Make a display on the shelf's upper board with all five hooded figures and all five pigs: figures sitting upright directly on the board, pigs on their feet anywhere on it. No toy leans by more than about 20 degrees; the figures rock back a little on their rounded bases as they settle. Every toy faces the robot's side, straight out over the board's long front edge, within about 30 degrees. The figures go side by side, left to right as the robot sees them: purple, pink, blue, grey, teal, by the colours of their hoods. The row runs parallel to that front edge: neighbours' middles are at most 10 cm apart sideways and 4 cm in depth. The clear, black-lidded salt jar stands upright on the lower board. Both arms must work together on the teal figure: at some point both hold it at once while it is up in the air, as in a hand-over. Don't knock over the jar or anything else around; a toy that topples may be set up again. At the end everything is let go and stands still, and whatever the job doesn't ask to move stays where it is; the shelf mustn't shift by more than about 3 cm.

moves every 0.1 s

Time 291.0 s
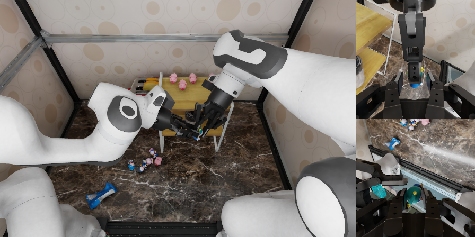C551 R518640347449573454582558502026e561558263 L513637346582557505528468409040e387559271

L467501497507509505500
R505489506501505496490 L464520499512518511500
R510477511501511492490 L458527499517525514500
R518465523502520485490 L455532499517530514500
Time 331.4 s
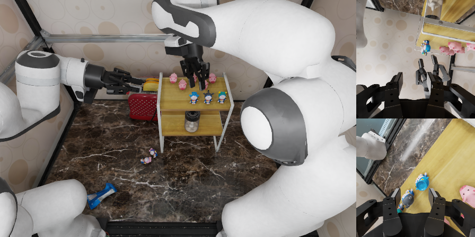C551 R520623388517593467442537573048e551559299 L469610375596528501494517598041e421562259

R515489494
R516489494500500501500
R521488491
R525486486501500501500
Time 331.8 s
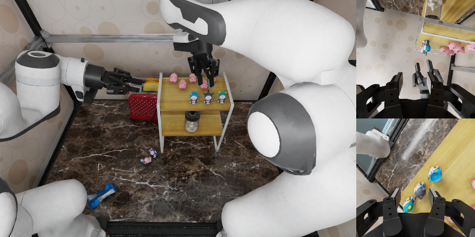C551 R526618386517593467442536573048e553558295 L469610375596528501494517598041e421562259

R533489475502500501500
R541494467502500501500
R535514458502500502500
R523530455503500502500
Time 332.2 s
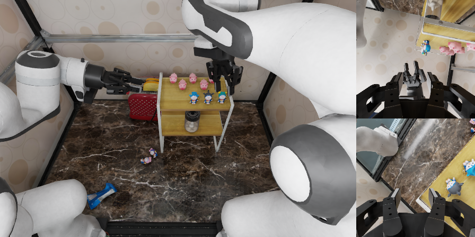C551 R541618370515594470442533574048e557557275 L469610375596528501494517598041e421562259

R504548456503500501500
R495553458503500501500e521507457
R486555463503500502500e524508469
R484556466503500503500
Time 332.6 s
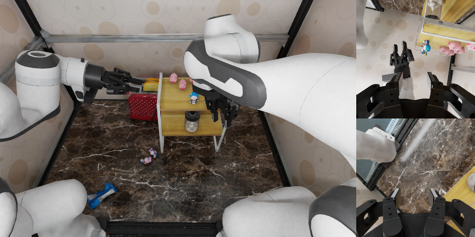C551 R538640354513595473441530575048e563559258 L469610375596528501494517598041e421562259

R482555469503501502500
R479555470503501503500
R473556472504501503500e517505491
R473556473505501503500e519504496
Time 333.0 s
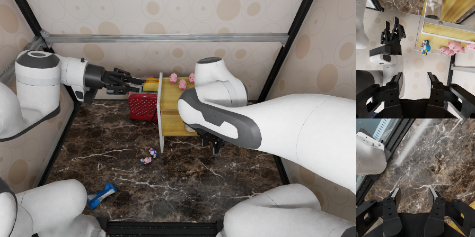C551 R529663342510597477441524577048e567561252 L469610375596528501494517598041e421562259

R469555476508502505500
R468554479510504507500
R465553482511505508500
R462552483510506507500
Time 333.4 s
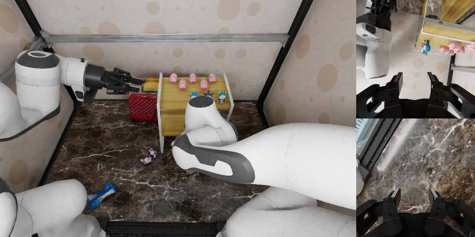C551 R515684334500600491444508583048e569561255 L469610375596528501494517598041e421562259

R454550490509508505500
R451548495507509503500
R445538507506511500500
R442529515504512498500
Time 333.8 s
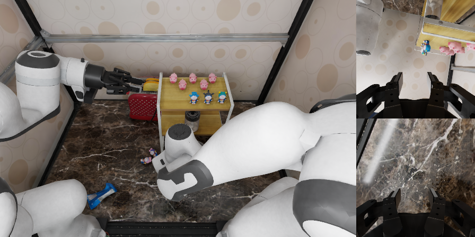C551 R498701332496600500455498589048e555556273 L469610375596528501494517598041e421562259

R445515524503512495500
R452507529502511494500
R455499537502511492500
R450496540501512491500
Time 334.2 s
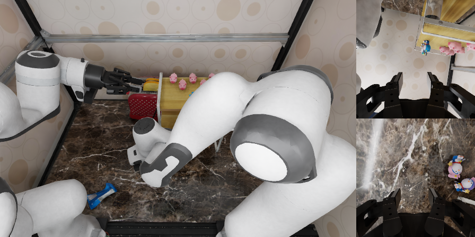C551 R474705346506600504472498596048e540561298 L469610375596528501494517598041e421562259

R453496544501511491500
R459498545501510491500
R476508532501507494500
R487517521500504496500
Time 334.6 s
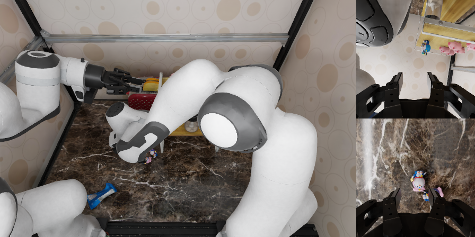C551 R461705362516599503484500599048e531569314 L469610375596528501494517598041e421562259

R498514507
R499504503
R499496500
R501498499
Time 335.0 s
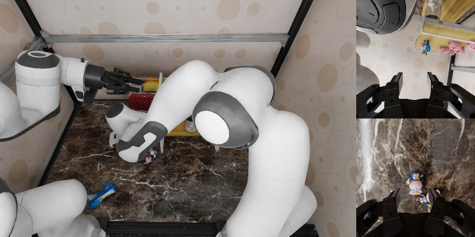C551 R460708363517599503485500599048e529572316 L469610375596528501494517598041e421562259

hold
hold
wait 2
R500509500
R501518501500499499500
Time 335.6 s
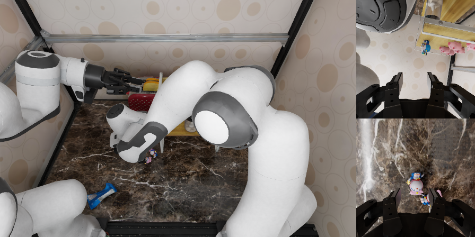C551 R461710363517598502485500599048e529572317 L469610375596528501494517598041e421562259

R502525502
R502523502
R502517502
R502515501
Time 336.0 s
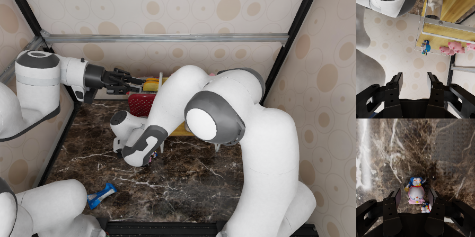C551 R462719364518598502485500599048e526576321 L469610375596528501494517598041e421562259

R501509501
R500503501
R499498501
hold
